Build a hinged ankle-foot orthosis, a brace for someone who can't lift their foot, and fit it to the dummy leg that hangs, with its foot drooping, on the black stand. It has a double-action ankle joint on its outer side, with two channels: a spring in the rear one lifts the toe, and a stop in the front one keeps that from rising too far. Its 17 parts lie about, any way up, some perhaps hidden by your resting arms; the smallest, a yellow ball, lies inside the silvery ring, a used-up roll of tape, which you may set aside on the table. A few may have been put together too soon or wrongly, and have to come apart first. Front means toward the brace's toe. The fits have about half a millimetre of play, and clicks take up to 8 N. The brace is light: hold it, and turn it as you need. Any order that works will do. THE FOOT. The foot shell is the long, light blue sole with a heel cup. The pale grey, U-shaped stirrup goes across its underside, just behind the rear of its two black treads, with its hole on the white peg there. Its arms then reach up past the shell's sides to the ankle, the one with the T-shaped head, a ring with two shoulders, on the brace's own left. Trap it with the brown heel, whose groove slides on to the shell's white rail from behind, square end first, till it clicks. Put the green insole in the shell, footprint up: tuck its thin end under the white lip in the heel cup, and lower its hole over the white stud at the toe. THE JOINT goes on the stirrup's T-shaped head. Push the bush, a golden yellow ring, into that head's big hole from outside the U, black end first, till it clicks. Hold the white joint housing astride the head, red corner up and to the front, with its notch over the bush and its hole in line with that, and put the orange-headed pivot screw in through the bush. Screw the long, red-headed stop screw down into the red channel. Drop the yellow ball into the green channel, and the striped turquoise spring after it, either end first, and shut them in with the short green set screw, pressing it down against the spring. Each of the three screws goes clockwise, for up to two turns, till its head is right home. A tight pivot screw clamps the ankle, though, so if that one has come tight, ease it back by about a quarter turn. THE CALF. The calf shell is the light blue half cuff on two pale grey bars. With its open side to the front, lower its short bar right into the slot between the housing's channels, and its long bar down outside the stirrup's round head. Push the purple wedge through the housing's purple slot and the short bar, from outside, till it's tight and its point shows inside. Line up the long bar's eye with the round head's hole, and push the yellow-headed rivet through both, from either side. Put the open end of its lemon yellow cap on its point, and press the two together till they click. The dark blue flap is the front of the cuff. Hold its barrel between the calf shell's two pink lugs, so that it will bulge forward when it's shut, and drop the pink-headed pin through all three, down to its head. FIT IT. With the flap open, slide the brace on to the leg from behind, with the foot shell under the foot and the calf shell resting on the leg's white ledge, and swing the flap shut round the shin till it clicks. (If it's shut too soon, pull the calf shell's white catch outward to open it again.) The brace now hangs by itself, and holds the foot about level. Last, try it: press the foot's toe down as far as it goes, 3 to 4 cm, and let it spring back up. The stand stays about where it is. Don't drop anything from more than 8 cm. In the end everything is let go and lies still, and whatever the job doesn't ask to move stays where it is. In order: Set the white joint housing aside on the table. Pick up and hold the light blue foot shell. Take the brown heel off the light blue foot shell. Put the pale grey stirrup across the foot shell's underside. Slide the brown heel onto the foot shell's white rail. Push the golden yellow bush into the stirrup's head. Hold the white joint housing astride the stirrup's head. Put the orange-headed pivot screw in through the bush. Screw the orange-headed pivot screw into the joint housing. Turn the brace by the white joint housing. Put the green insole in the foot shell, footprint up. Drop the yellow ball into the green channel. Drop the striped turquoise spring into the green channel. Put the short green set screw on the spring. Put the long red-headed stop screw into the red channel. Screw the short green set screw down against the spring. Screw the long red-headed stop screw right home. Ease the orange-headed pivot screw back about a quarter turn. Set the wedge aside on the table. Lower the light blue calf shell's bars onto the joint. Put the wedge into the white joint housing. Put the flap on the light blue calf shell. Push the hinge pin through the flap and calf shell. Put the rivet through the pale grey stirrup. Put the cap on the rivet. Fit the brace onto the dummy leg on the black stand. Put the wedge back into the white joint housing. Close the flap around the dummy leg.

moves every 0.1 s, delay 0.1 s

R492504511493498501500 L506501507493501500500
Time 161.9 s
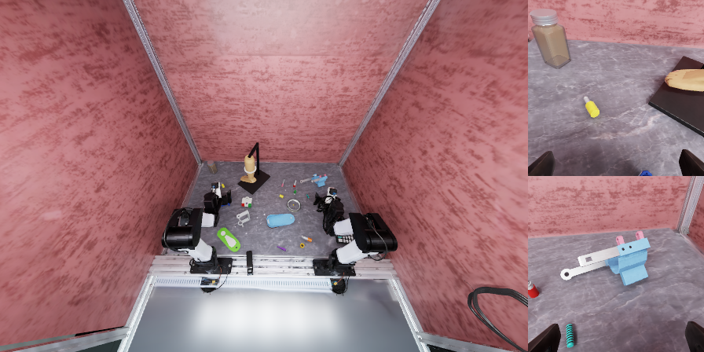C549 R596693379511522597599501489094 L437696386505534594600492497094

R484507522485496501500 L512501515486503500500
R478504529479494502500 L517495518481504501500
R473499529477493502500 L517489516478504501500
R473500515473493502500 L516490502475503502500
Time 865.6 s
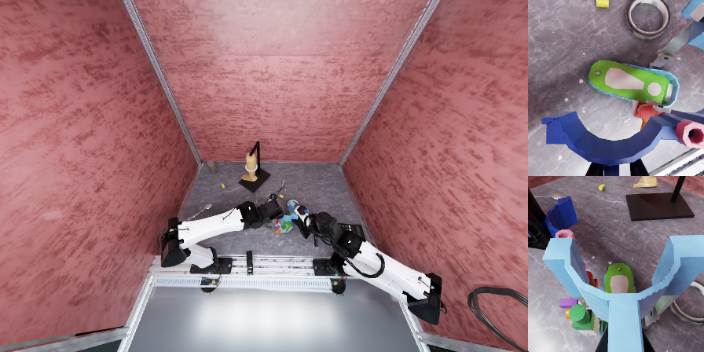C549 R536676331437549560568498574014 L508675330526586543589495455020

R496501497500497500490 L494463497501503498511
R496500498501497500490 L496455510503504495511
R496501497500497500490 L499465525503504494506
R495501497500496500490 L501478533501503495500
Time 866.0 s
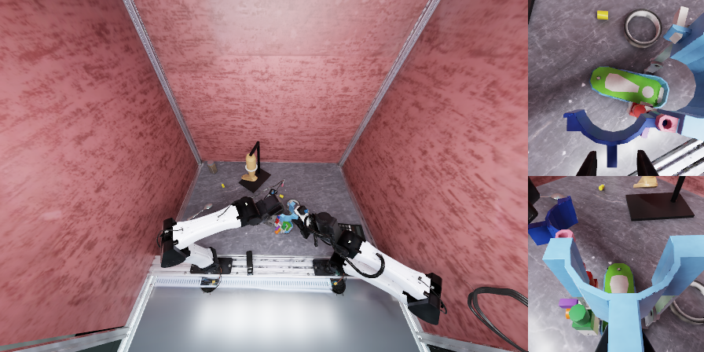C549 R536676331437549560568498574014 L508663334530584545589492455031

R495501497501496500490 L505491534499504497500
R495500497501497500490 L512500535497503498500
R495501496501496499490 L515505537497502498500
R495501497501497500490 L516506538497501497500
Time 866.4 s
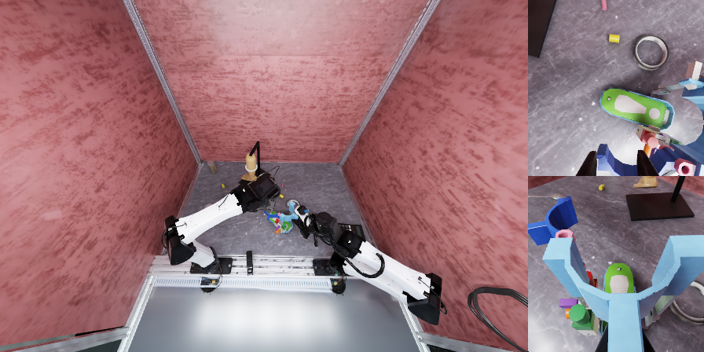C549 R536676331436549560568498574014 L508662347529585544591491459031

R496501497501497500490 L516508538497500496500
R495501497501497500490 L516510538497499495500
R496500497501497500490 L516512537497498495500
R496501497501497499490 L517515536497497496500
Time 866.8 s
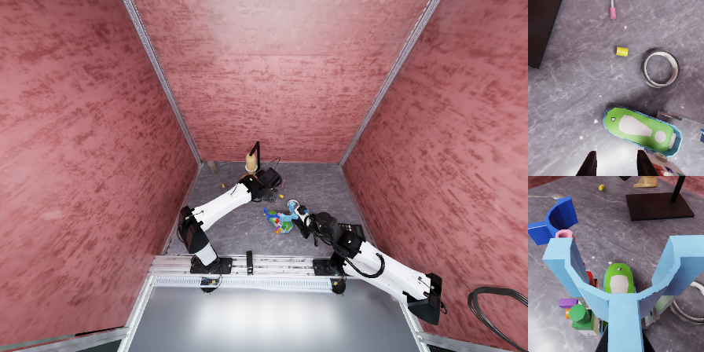C549 R536676331436549560568498574014 L511667360527587541593488465031

R496501497501497499490 L519517535498497496500
R496501497501497500490 L519518534498497496500
R496500498501497500490 L519521533499497496500
R496501497501497499490 L520522533500496496500
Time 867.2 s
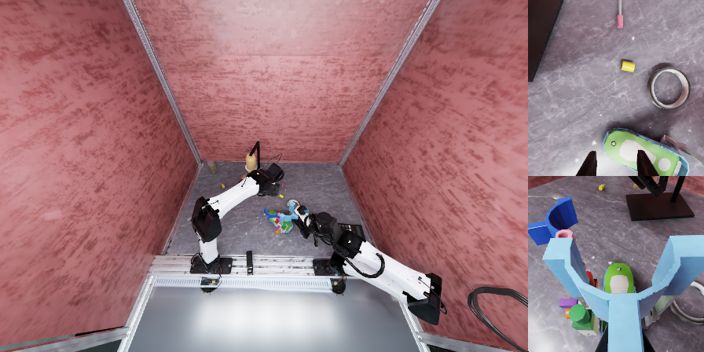C549 R536676331436549560568498574014 L515675371524589539595488470031

R495501497501497499490 L521523531501496496500
R495501497501497499490 L523523531503497496500
R496501497501497500490 L523524532505498497500
R496500498501497500490 L523523533507498497500
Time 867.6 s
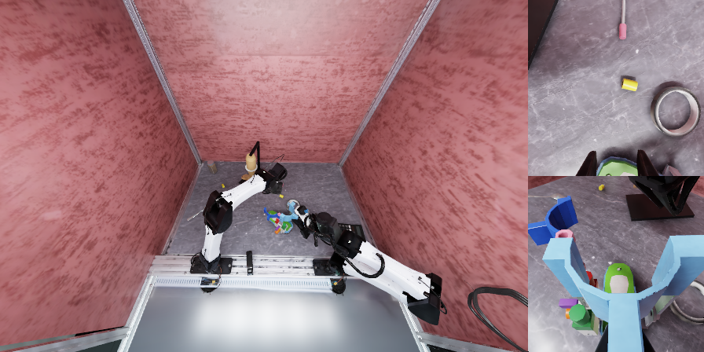C549 R537676331436549560568498574014 L520685379523589539596487473031

R496501497501497499490 L522523534509499498500
R495501497501497499490 L522523535510500499500
R495501497501497499490 L522522535511501499500
R496501498501497499490 L521522537513502500500
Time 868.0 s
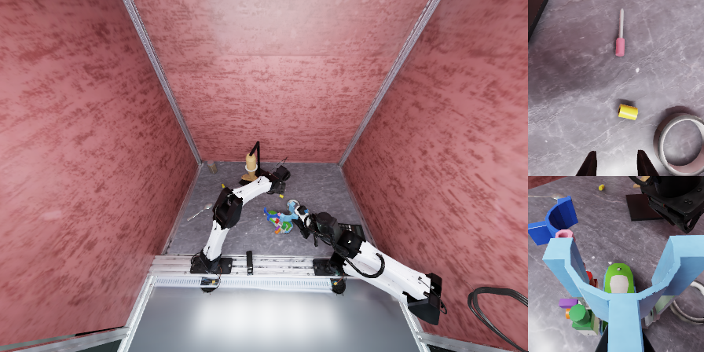C549 R537676331436549560568498574014 L526695388522587544596489474031

R496501498501497499490 L518521536514503501500
R496501497501497500490 L515517534514504501500
R495500497501497500490 L513511530513504501500
R495501497501497499490 L511506527513503501500
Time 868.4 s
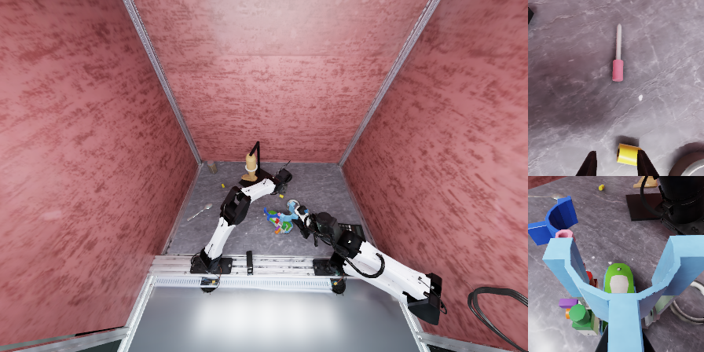C549 R537676331436549560568498574014 L530705395521584550596493471031

R495501497501497499490 L510502525512503500500
R496501498501497499490 L508502522511503500500
R496500498501497500490 L507502519509503500500
R496501497501497500490 L506501517508502501500
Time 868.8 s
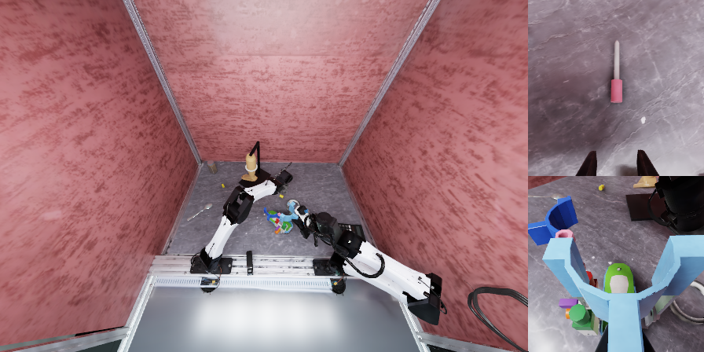C549 R537676331436549560568498574014 L532708400522580556595496469031

R495501497501497499490 L505501515508502501500
R495501497501497499490 L505501515507502501500
R496501497501497499490 L505501514507502501500
R496501498501497499490 L505502513506502501500
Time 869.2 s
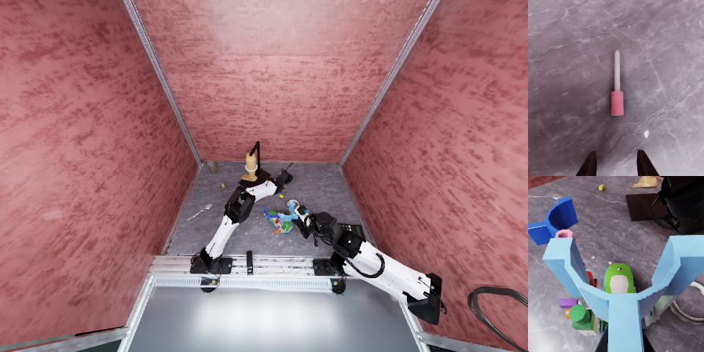C549 R537676331436549560568498574014 L533709403522578559595498468031

R496500498501497500490 L504500510505502500500
R496500497501497500490 L503497508505502500500
R495501497501497499490 L502495508504501499500
R495501497501496499490 L502496507504501499500
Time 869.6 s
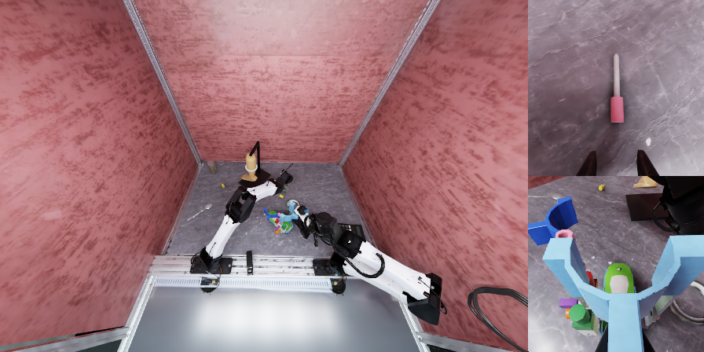C549 R537676331436549560568498574014 L533710404522577560594499467031

R496500497501497500490 L502496506504501500500
R496501497501497499490 L502497505503501500500
R495501497501496499490 L501499502
R495501497501497499490
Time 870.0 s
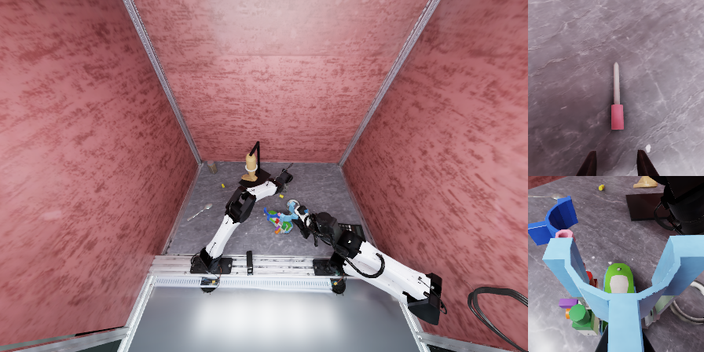C549 R537676331436549560568498574014 L534709405523575562594500466031

R495501497501497499490
R495500497501497500490 L500502499
R496501498501497500490 L499502499
R496501498501497499490 L499502499
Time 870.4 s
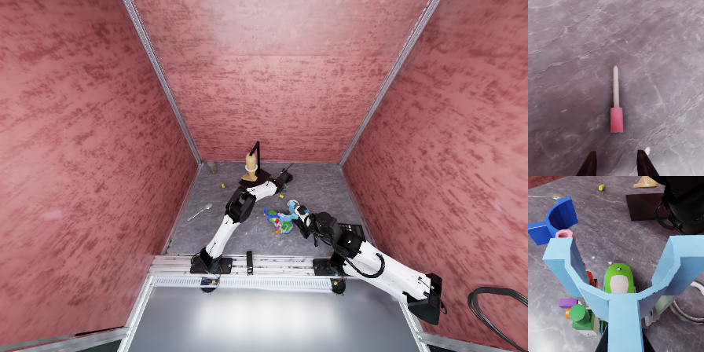C549 R537676331436549560568498574014 L534709405523575562594500466031

R495501497501497499490 L499503499
R495501497501496500490 L499503499
R496500497501497500490 L499502499
R495501497500497499490 L499502499
R495501497501496499490 L499502499
R495500497501497500490 L499502499
R495501497501497500490 L499502499
R495500497501497499490 L499502499
R496500498501497499490 L500502499
R496501498500497499490 L500502499
R496501497501497499490
R495501497501496499490
R495501497501497499490
R495501497501497499490
R495500497501497500490 L502506505
R496500498501497500490 L504511510500499500500
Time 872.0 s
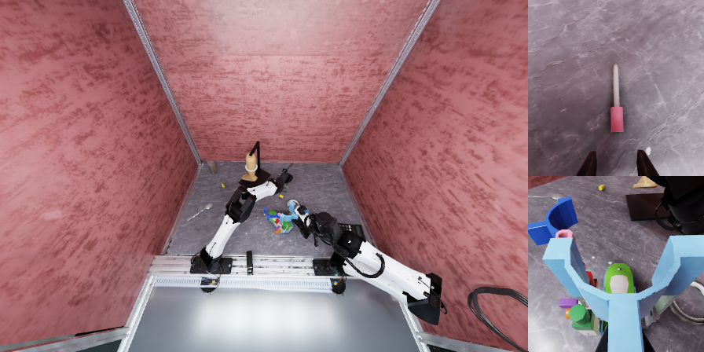C549 R537676331436549560568498574014 L534710405522575562594500466031

R496500497501497499490 L505513513
R495501497501497499490 L505509514
R495501497501497499490 L504500511
R496501497501497500490 L505494511
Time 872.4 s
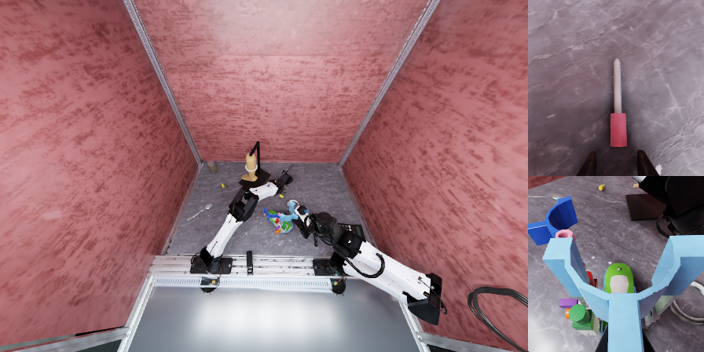C549 R537676331436549560568498574014 L535717408521577561594501467031

R496500498501497499490 L506494510
R496500498501497500490 L506496509
R495501497501497499490 L505500508
R495501497501496499490 L503502508
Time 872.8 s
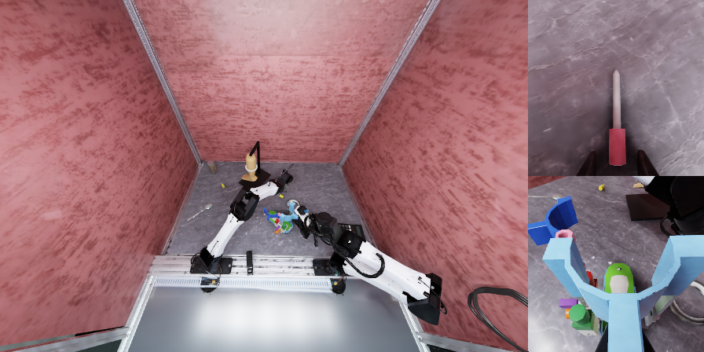C549 R537676331436549560568498574014 L536717410521576562594500467031

R495500497501497499490 L503500508
R496501497501497500490 L502499506
R495500497501497500490 L502499503
R496501498501497499490 L502499502
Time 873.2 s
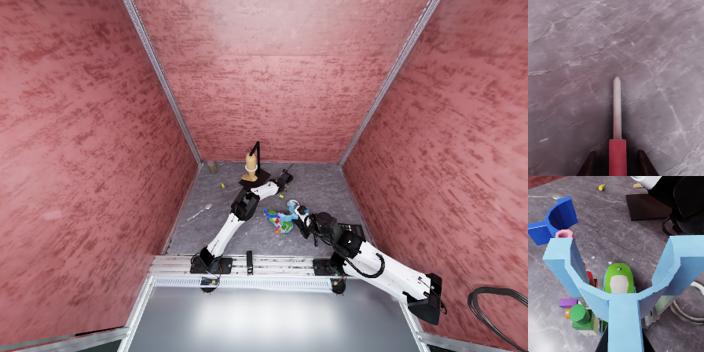C549 R537676331436549560568498574014 L536717412521575563595500468031

R496501497501497499490 L502499501
R496501497501497499490 L501499501
R495501497501497499490
R496501498501497499490
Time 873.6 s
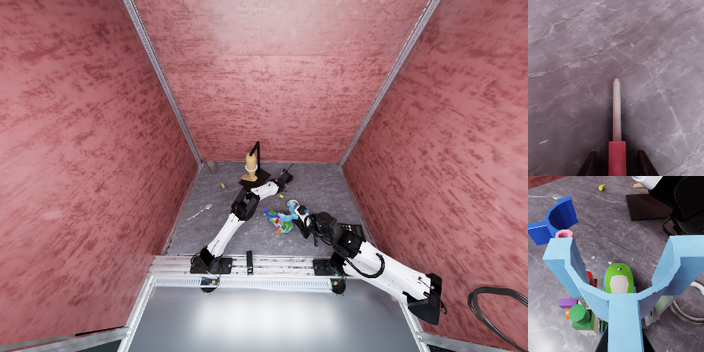C549 R537676331436549560568498574014 L536717412521575563595500467031

R496500498501497500490
R496500497501497500490
R495500497501497499490
R495501497501497499490 L502499500
R496500497501497500490
R496501498501497499490
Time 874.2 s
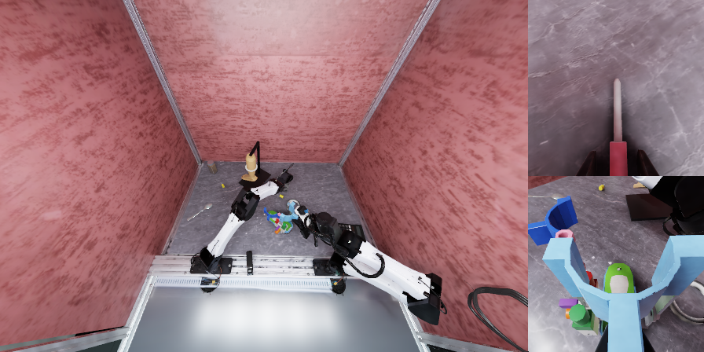C549 R537676331436549560568498574014 L536717412522575562594500467031

R496501498501497499490
R495500497501497500490 L501498501
R495500497501497500490 L501498501
R495501497501497499490 L501498501
R496501497500497499490 L500498501
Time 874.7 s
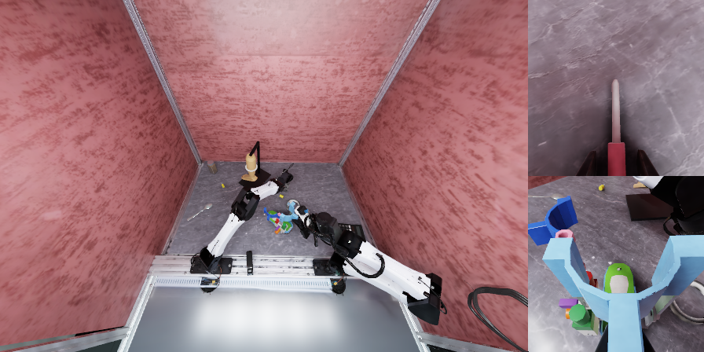C549 R537676331436549560568498574014 L537717412522575562594500467031

R496500498501497499490 L500498501500499500469
R496500498501497499490 L500498501500499500469
R495501497501497500490 L500498501501499499488
R495500497501497500490 L500498501501499499490
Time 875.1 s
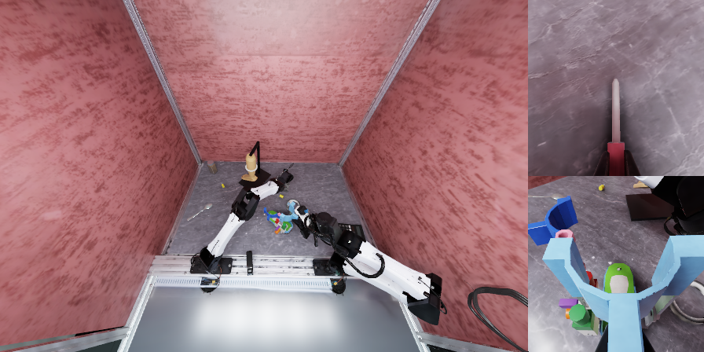C549 R537676331436549560568498574014 L537717412522576562594500467011

R495501497501497499490 L500498501501499499490
R496500497501497499490 L500498501501499499490
R496501498501497499490
R496501498501497499490
R496500497501497499490
R495500497501497500490
R495500497501497499490
R496500498501497499490
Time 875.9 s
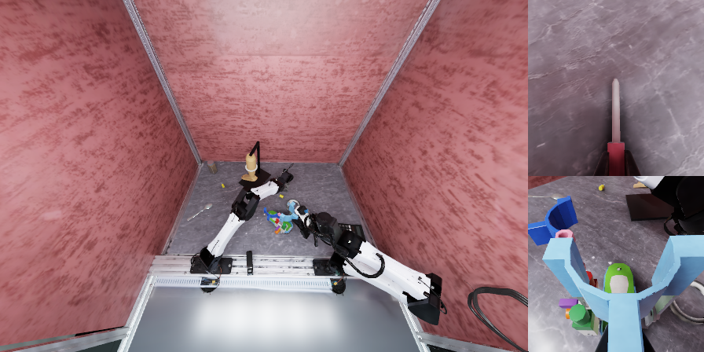C549 R537676331436549560568498574014 L537717412522575562594499467011

R496500498501497499490
R496500497501497500490
R495501497501497499490
R495501497501497499490
R496501497501497499490
R496500498501497500490
R496500498501497500490
R495501497501497499490 L500487493
R495501497501496499490 L500474487498500500490
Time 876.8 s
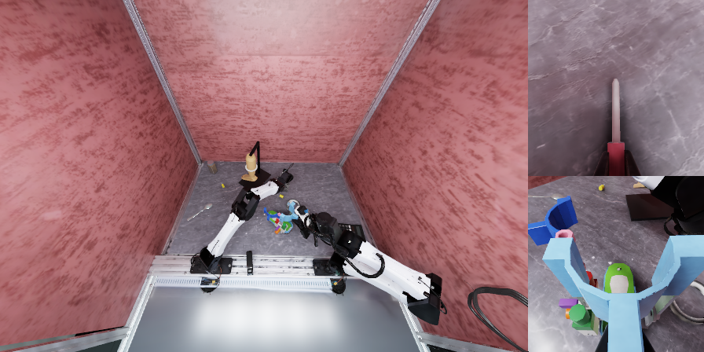C549 R537676331436549560568498574014 L537717413522575562595500467011

R495501497500497499490 L498467475493496497490
R495500497501497500490 L498458468489491494490
R495501497501496499490 L498455460484488491490
R496500498501497499490 L499458453481487490490
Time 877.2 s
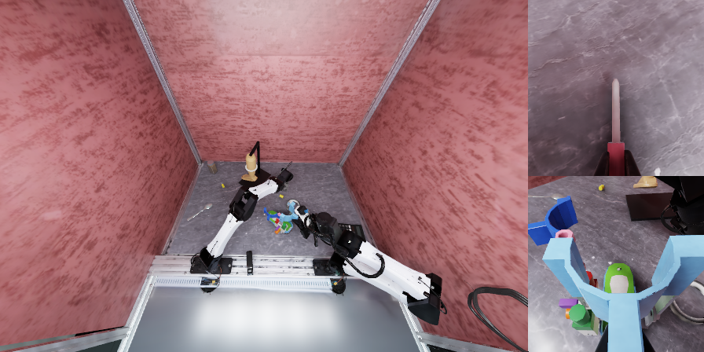C549 R537676331436549560568498574014 L533710406518580558597495476011

R495501497501497499490 L498462449478488490490
R495500497501496500490 L496461448477488490490
R496501497501497499490 L495458447476487489490
R495500497501497499490 L495455447476487488490
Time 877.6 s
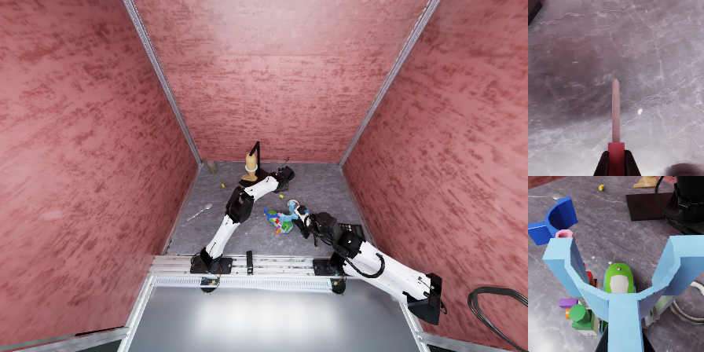C549 R537676331436549560568498574014 L530701394517589543599485492011

R495500497501496499490 L494454448476487487490
R496500498501497500490 L493455449476486487490
R496500497501497500490 L493457450476486487490
R495501497501496499490 L494458451476486487490
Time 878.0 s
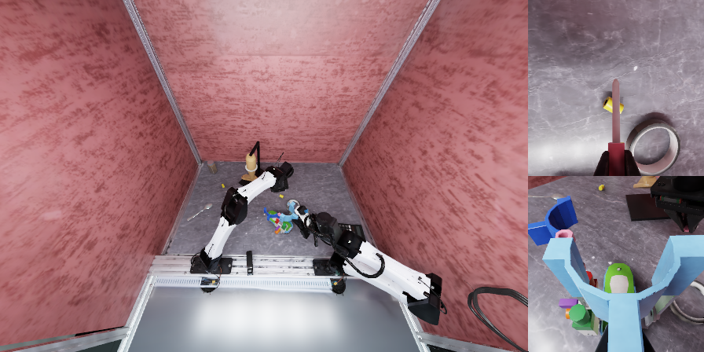C549 R537676331436549560568498574014 L528690382521594528596475511011

R495501497501497499490 L495458451476486487490
R495501497501497499490 L495458453476485486490
R495501497501497499490 L494458454476485486490
R496500498501497499490 L493458455476485486490
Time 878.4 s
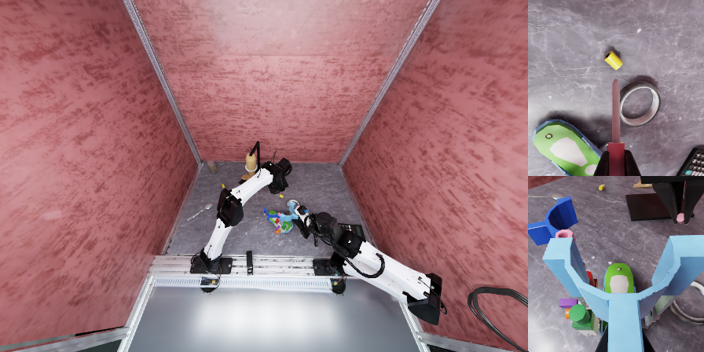C549 R537676331436549560568498574014 L526680371528595514590469530011

R496501498501497499490 L493458456475485486490
R496501497501497499490 L494459457475485487490
R495500497501497500490 L495460457474485487490
R495501497501497499490 L495460456474485487490
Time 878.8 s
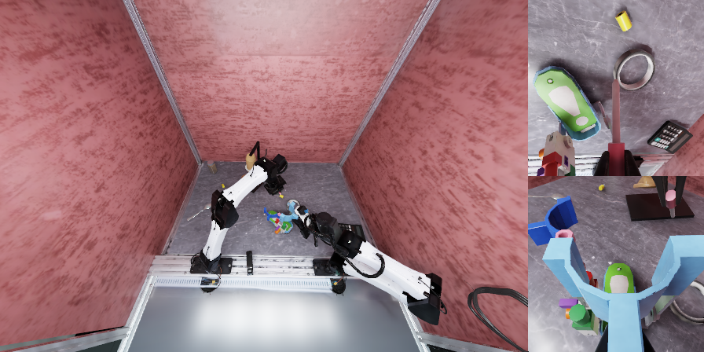C549 R537676331436549560568498574014 L523670362537593501580467550011

R496501498501497499490 L494460455474486487490
R496500498501497500490 L494461455473486487490
R496500497501497499490 L493465454471487488490
R495500497501497499490 L493470455470487489490
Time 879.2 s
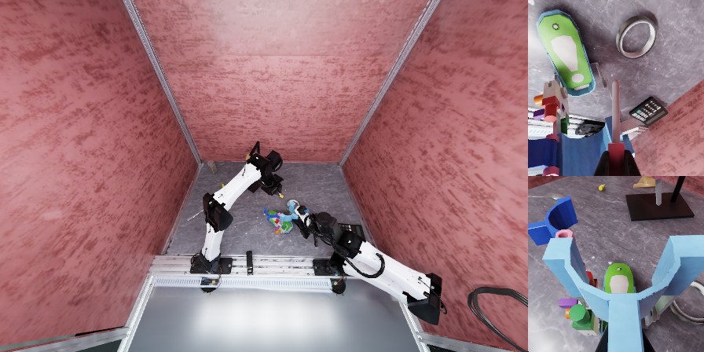C549 R537676331436549560568498574014 L521659353548587491567470568011

R495501497501497499490 L492473455469488490490
R496501497500497499490 L492473455468488490490
R496501498501497499490 L493474457470490491490
R496500498501497500490 L495477461472492491490
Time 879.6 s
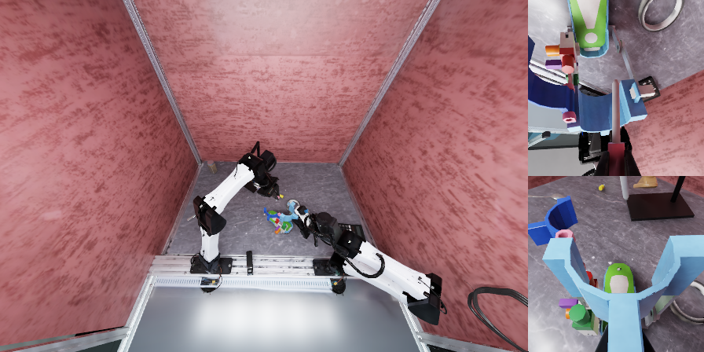C549 R537676331436549560568498574014 L518653344557580479555482581011

R495501497501497499490 L496481465475493492490
R495500497501496499490 L498485472479495494490
R495500497501497499490 L502488476484497495490
R495500497501497500490 L506491480487499495490
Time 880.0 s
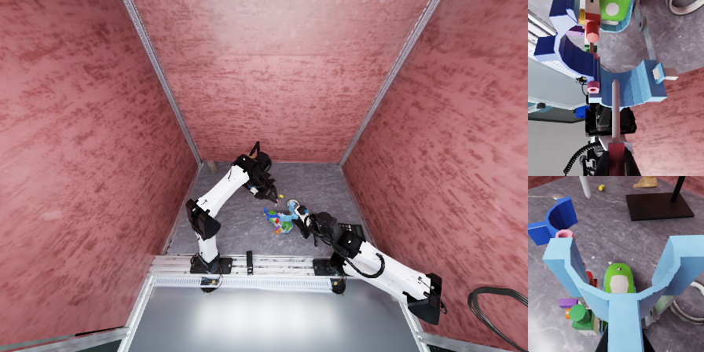C549 R537676331436549560568498574014 L516650338561574473549492587011

R495500497501497500490 L507494480489500496490
R496501498501497499490 L509494481490501496490
R496501497500497499490 L510494481492501496490
R495501497500497499490 L511494480492502495490
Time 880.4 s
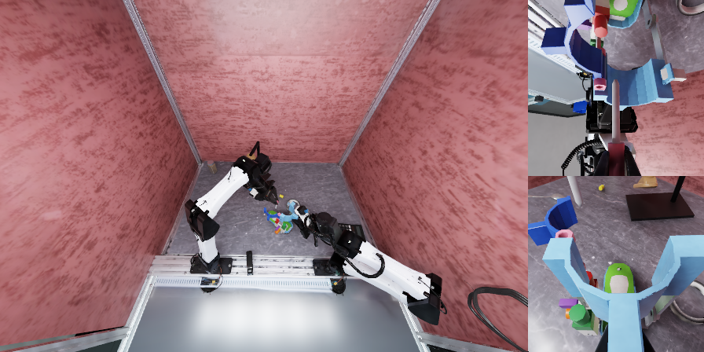C549 R537676331436549560568498574014 L517651336562573471547496588011

R495500497501497500490 L509493482492502495490
R495500497501497499490 L507491485493502495490
R496501498501497499490 L505491486493502496490
R496501498500497499490 L504492486493502496490
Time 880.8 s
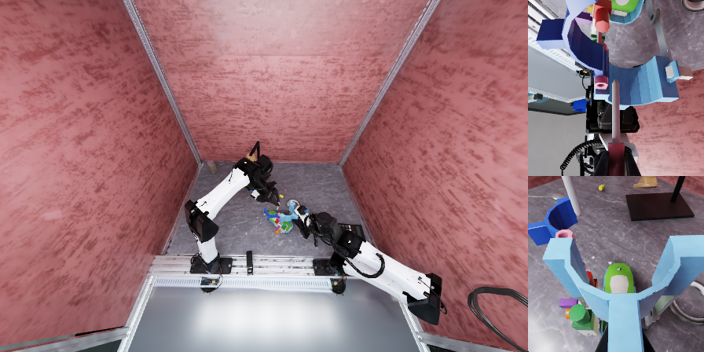C549 R537676331436549560568498574014 L518652335562573471546496589011

R496501497500497499490 L504492485493502496490
R495500497501496500490 L504492485493503496490
R495501497501497499490 L503492487494502497490
R495501497501496499490 L502494490495502498490
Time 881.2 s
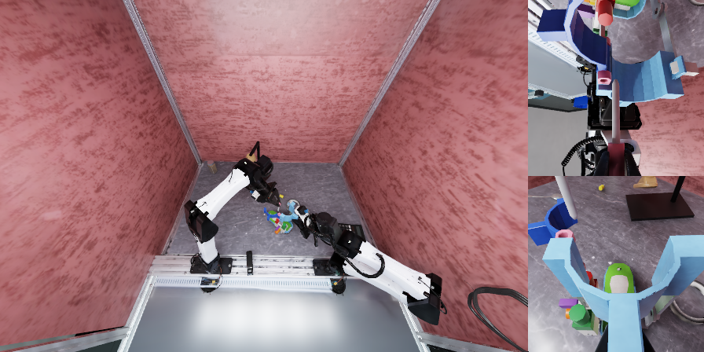C549 R537676331436549560568498574014 L519651333564570468547497588011

R495500497501497500490 L500495494497501499490
R495500497501497499490 L499497497
R495500497501496499490 L500498499
R496501498501497499490 L500498500
